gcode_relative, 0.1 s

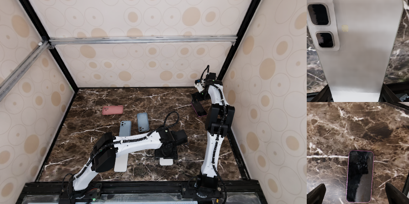R 542 -384 99, 38 9 -92, 29 -96 3, 94. L 146 -130 78, -1 -8 -100, -3 -100 8, 71. Camera -133 -62 885, 64 0 -77, -1 -100 0

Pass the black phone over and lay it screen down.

T1 G91 G1 X0.0 Y-0.3 Z-0.6 A0.0 B0.0 C0.0 S94.6
T2 G91 G1 X-0.3 Y-0.6 Z-1.9 A0.4 B0.0 C0.2 S58.9
